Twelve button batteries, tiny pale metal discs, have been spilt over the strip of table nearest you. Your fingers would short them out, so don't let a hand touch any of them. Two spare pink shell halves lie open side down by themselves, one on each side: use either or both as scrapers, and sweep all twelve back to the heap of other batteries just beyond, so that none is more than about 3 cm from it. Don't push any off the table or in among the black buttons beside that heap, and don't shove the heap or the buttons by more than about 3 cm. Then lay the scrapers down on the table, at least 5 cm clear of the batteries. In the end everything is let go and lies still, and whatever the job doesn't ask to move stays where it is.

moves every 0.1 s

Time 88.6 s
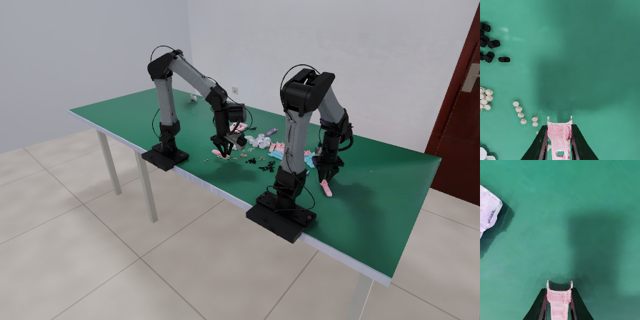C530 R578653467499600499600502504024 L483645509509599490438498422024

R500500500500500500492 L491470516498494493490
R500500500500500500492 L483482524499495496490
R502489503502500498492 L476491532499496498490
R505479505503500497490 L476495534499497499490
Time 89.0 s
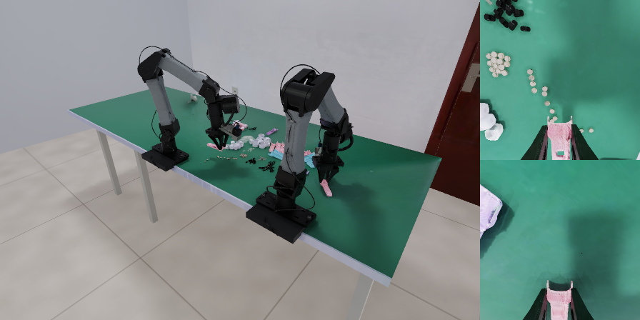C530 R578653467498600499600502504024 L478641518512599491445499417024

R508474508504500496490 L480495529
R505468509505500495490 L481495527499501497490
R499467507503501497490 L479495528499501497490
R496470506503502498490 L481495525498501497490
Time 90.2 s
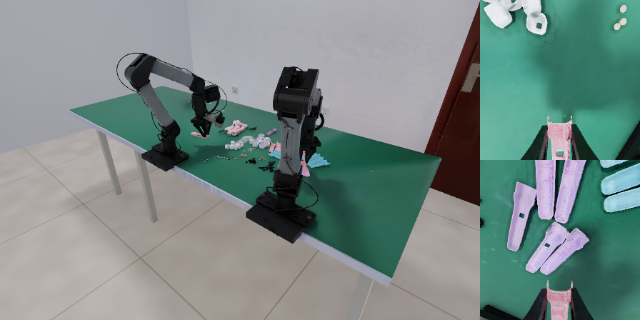C530 R558639480501600501600499504024 L457642551512599494458500409024

R462501519501509501490 L488494528498504496490
R475501512500508501490 L496493518499506496490
R474501513500508501490 L497490520500505494490
R469499518501508501490 L495489526501503494490
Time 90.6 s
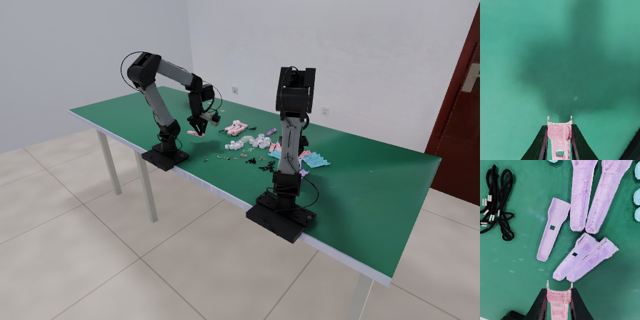C530 R547640483501600500600499500024 L452643559511599492459497409024

R462498521502507501490 L491490532501502494490
R461498522502508501490 L491493534501502494490
R460498521502508501490 L491496536502503494490
R460499521501508501490 L492497536503503494490
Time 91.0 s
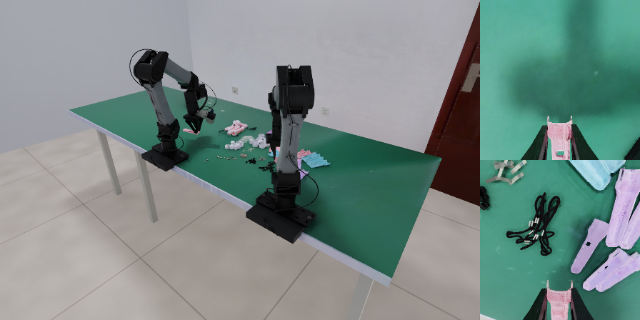C530 R535640490501600500600499498024 L445644568510599491463495407024

R460499520501508501490 L496503527503503494490
R459499521501508501490 L498508517502502494490
R459498520501508501490 L499513509500501495490
R459499519501508501490 L500514502499499496490
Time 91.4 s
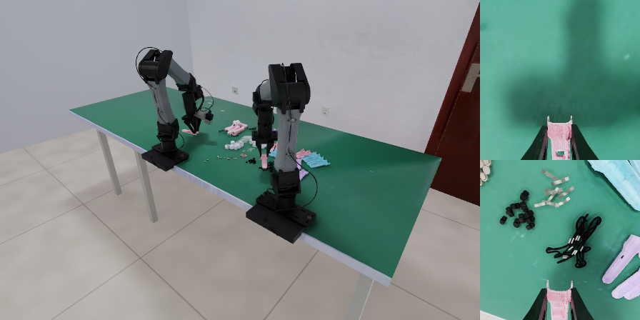C530 R522640496501600500600499495024 L442649574512599493464497407024

R458499517500508501490 L503513498498499496490
R461500515499507501490 L504508498499498496490
R461500515499507501490 L505506499499498496490
R460500515499507501490 L505504499499498495490
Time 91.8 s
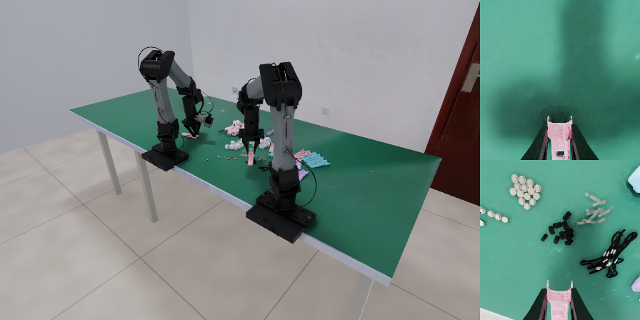C530 R509640503500600501600500491024 L442653574511599492464497407024

R460500515500507501490 L505504499499498495490
R459500515500506501490 L505501499499499495490
R459500515499506501490 L505500499499499496490
R460500515499506501490 L505500499499499496490
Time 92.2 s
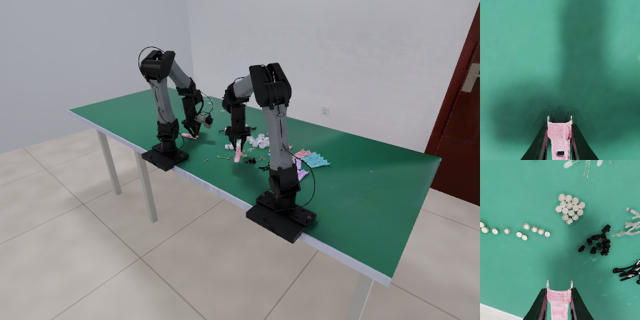C530 R496640509500600501599500488024 L442653574512599492465497406024

R459501515499506501490 L505500499499499496490
R458501515499506501490 L505500499499499496490
R459501514499505501490 L505500499499499496490
R459502514499505501490 L505500499499499496490
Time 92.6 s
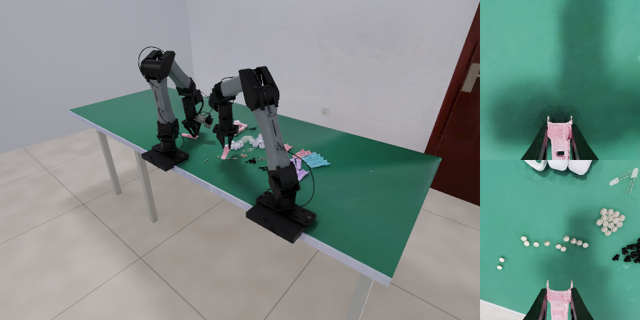C530 R483640515500600501599500484024 L442653574512599492465497406024

R458502514499505501490 L505500499499499496490
R459502514500505501490 L505500499500499496490
R458503513499505501490 L505500499500499496490
R459503513499505501490 L505500499500500497490
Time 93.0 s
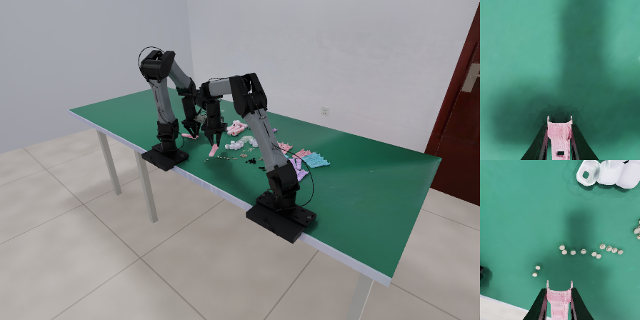C530 R471640521500600501598500481024 L442653574513599492466497406024

R462504512500505501490 L505500499500500497490
R472505507499504501490 L505500499500500497490
R477506505499504501490 L505500499500500497490
R479507505499504501490 L505500499500500497490
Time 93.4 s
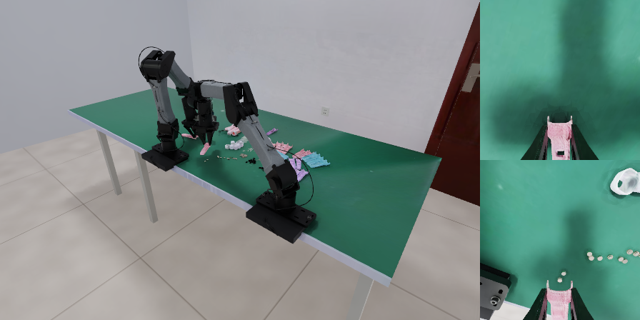C530 R462640525500600501598501478024 L442653574513599492466497406024

R479508504499503500490 L505500499500500497490
R483508500 L505500499500500497490
R488511498 L505500499500500497490
R493512497 L505500499500500497490
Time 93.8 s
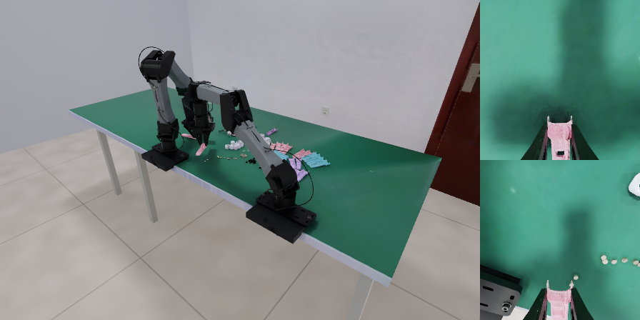C530 R458642527500600501597500477024 L442653574513599492466497406024

R495512496 L505500499500500497490
R496515494497501499490 L505500499500500497490
R497515493497501498490 L505500499500500497490
R496518493497501498490 L505500499500500497490
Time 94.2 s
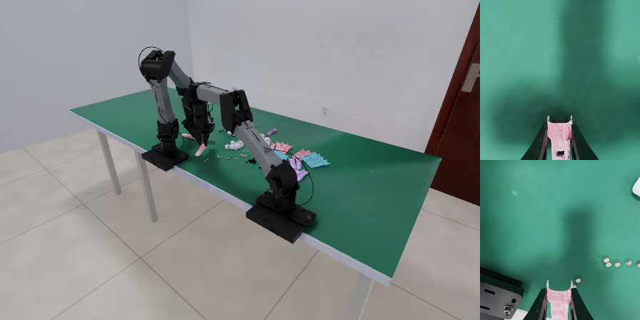C530 R458643527499600502597501476024 L442653574513599492466497406024

R496518493496500498490 L505500499500500497490
R497517492496500498490 L505500499500500497490
R497513493497500498490 L505500499500500497490
R497508494 L505500499500500497490
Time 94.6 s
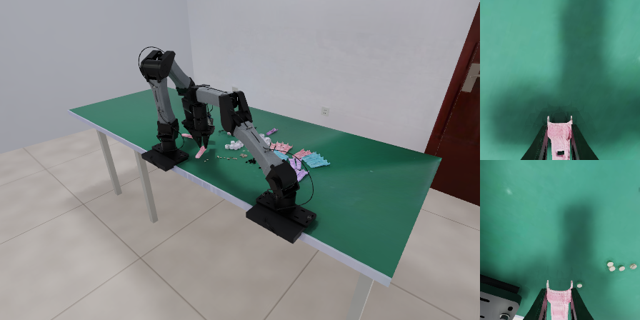C530 R458645527500600500597500476024 L442653574513599492466497406024

R497507494 L505500499500500497490
R497507494 L505499499500500497490
R497507494 L505500499500500497490
R497507494 L505500499500500497490
R497507494 L505499499500500497490
R497508494 L505500499500500497490
R497507494 L505500499500500497490
R498507495 L505500499500500497490
R499507495 L505500499500500497490
R499507496 L505500499500500497490
R499507496 L505500499500500497490
R499506496 L505500499500500497490
R499506496 L505500499500500497490
R499506496 L505499499500500497490
R499506496 L505500499500500497490
R499506496 L505499499500500497490
R499506496 L505500499500500497490
R499506496 L505500499500500497490
R499506496 L505499499500500497490
R499506496 L505500499500500497490
R499506496 L505499499500500497490
R499506496 L505499499500500497490
R498512498498509500490 L505500499500500497490
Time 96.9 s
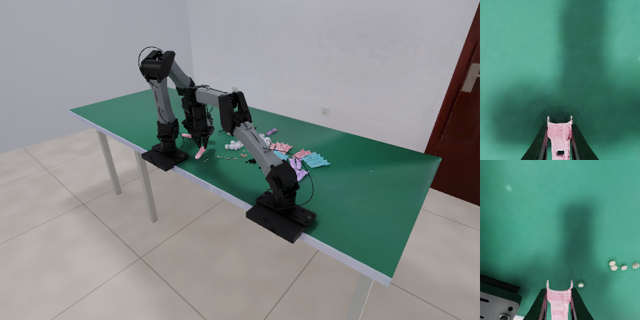C530 R457646526501600500597499475024 L442653574513599492466497406024

R498520501498517500490 L505500499500500497490
R498525501498516500490 L505499499500500497490
R500526500498510499490 L505499499500500497490
R500514499499505500490 L505499499500500497490
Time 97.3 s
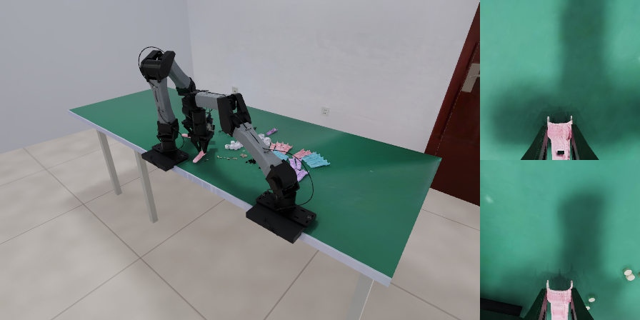C530 R456652527501600500593499463024 L442653574513599492466497406024

R500502501501503501490 L505499499500500497490
R501499500501495501490 L505499499500500497490
R503496499501488501490 L505500499500500497490
R506496498501481500490 L505499499500500497490
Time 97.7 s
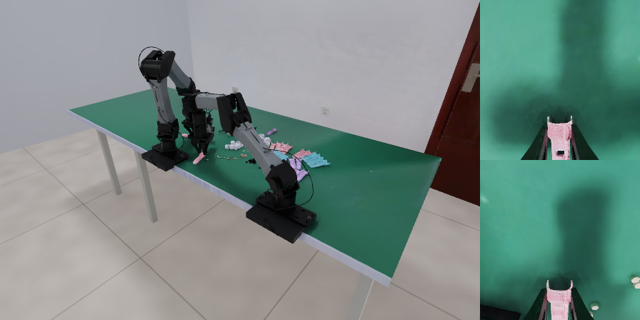C530 R456654527499600501594501466024 L442653574513599492466497406024

R510495497501476499490 L505499499500500497490
R515495497501473497490 L505499499500500497490
R518495498501473496490 L505499499500500497490
R517494499501472495490 L505499499500500497490
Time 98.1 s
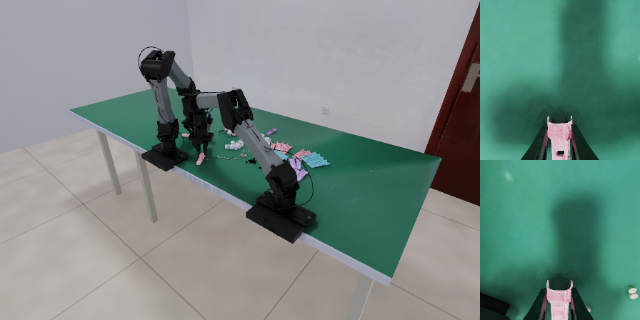C530 R456654526498600501599502490024 L442653574513599492466497406024

R516494499501472495490 L505500499500500497490
R517496500502472496490 L505499499500500497490
R519495501502473496490 L505499499500500497490
R520495501502473496490 L505499499500500497490
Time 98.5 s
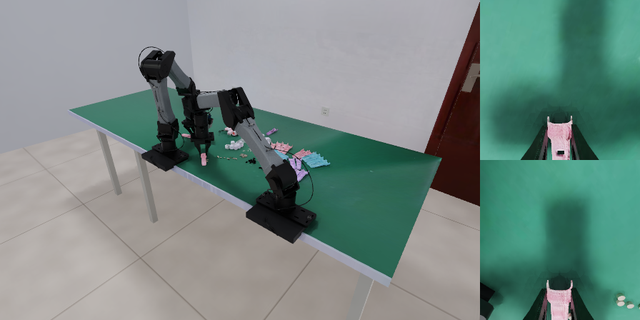C530 R458654525498600501599502516024 L442653574513599492466497406024

R521495503502473496490 L505499499500500497490
R522494504502472496490 L505499499500500497490
R522494504502472496490 L505499499500500497490
R522493505502472496490 L505499499500500497490
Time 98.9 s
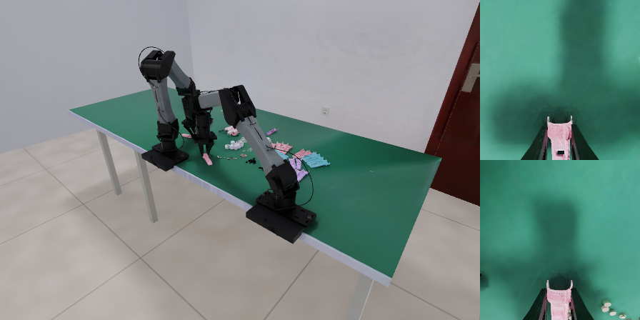C530 R460654524498600501591501541024 L442653574513599492466497406024

R522493505502472496490 L505499499500500497490
R523493509503482498490 L505499499500500497490
R524495511504492499490 L505500499500500497490
R526495515504506499490 L505499499500500497490
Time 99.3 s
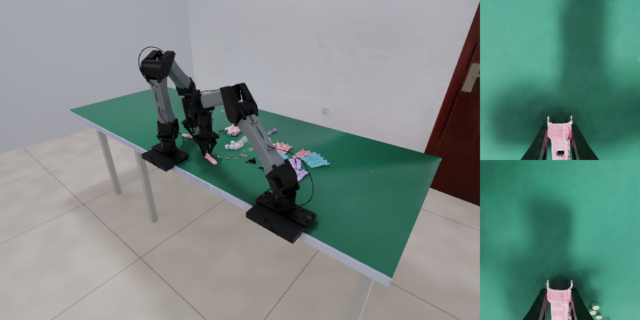C530 R462654524497600502583502555024 L442653574513599492466497406024

R529495518504515498490 L505499499500500497490
R531494519504521497490 L505499499500500497490
R533493520504526497490 L505499499500500497490
R534492520504528497490 L505499499500500497490
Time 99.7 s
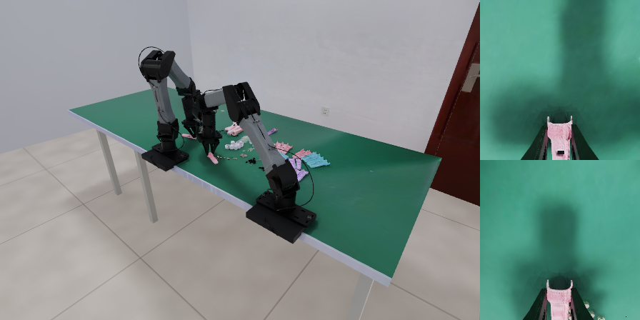C530 R465654527496600502591503541024 L442653574513599492466497406024

R535492519504529496490 L505499499500500497490
R535492517504530496490 L505499499500500497490
R535492516505530496490 L505499499500500497490
R534491513505528497490 L505499499500500497490
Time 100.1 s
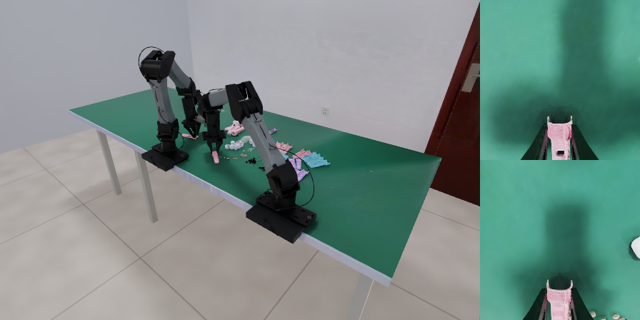C530 R471654529498600503599502517024 L442653574513599492466497406024

R534490512504526497490 L505499499500500497490
R535490511504521496490 L505499499500500497490
R535490510504518497490 L505499499500500497490
R537492508505516497490 L505499499500500497490
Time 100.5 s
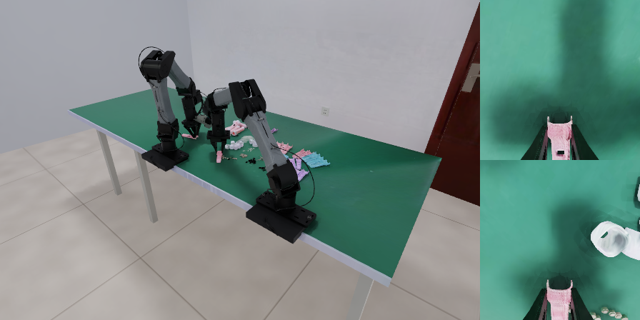C530 R476654530499600504600501498024 L442653574513599492466497406024

R537493508504514497490 L505499499500500497490
R537493506504513496490 L505499499500501497490
R535493505504512496490 L505499499500501497490
R530493503503501496490 L505499499500500497490
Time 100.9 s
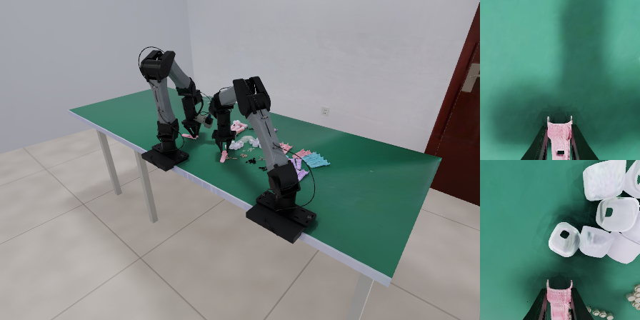C530 R482654530499600506599502488024 L442653574513599492466497406024

R526492503503491496490 L505499499500500497490
R522492502503482496490 L505499499500500497490
R521491501503478496490 L505499499500501497490
R521491501503475496490 L505499499500501497490
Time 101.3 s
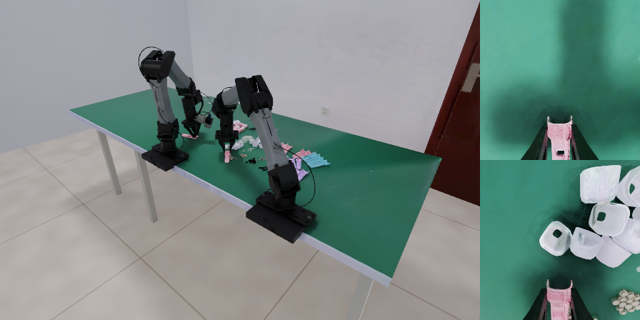C530 R485654530499600506600501503024 L442653574513599492466497406024

R520492501503474496490 L505499499500500497490
R519493502503473497490 L505499499500500497490
R519493502502473497490 L505499499500500497490
R519493501502473497490 L505499499500501497490
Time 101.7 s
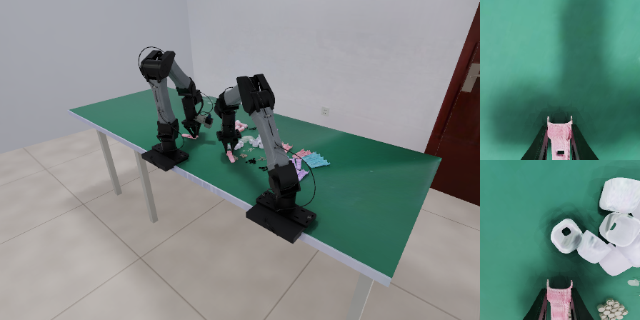C530 R487653530497600507596501528024 L442653574513599492466497406024

R519493501502474497490 L505499499500501497490
R520493502502480497490 L505499499500500497490
R520492504502485498490 L505499499500500497490
R521492506502491498490 L505499499500500497490
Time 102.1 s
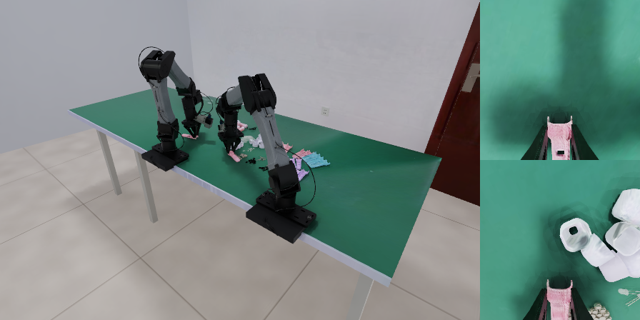C530 R489653530496600506589500546024 L442653574513599492466497406024

R523492507503495498490 L505499499500501497490
R521492506503498498490 L505499499500501497490
R518494505503499498490 L505499499500500497490
R503495499502498501490 L505499499500500497490
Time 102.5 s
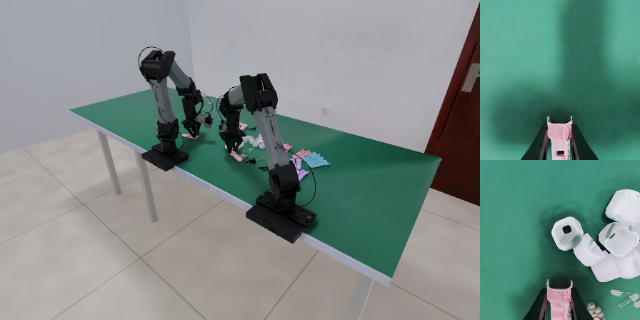C530 R490654530495600506588501548024 L442653574513599492466497406024

R488495492501496503490 L505499499500500497490
R488495491501496503490 L505499499500501497490
R483495488501497503490 L505499499500501497490
R476494483500497503490 L505499499500500497490
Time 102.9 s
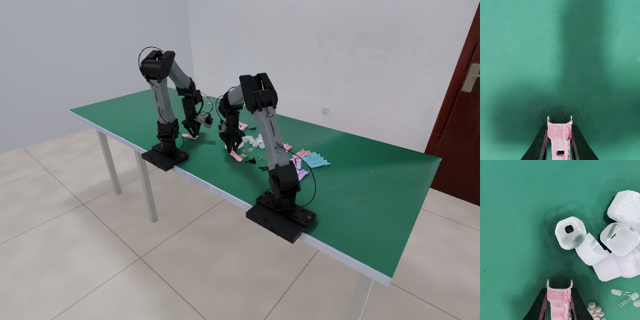C530 R489653530497600508587499550024 L442653574513599492466497406024

R467494477500498504490 L505499499500500497490
R463494475499499504490 L505499499500500497490
R469493478498500505490 L505499499500501497490
R474495481499500505490 L505499499500501497490
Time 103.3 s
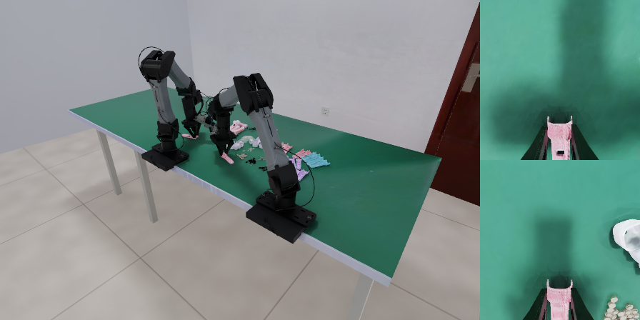C530 R480653525496600508585499552024 L442653574513599492466497406024

R481496485499501504490 L505499499500500497490
R484496486499501503490 L505499499500500497490
R481496485499501504490 L505499499500500497490
R481496485498500504490 L505499499500501497490
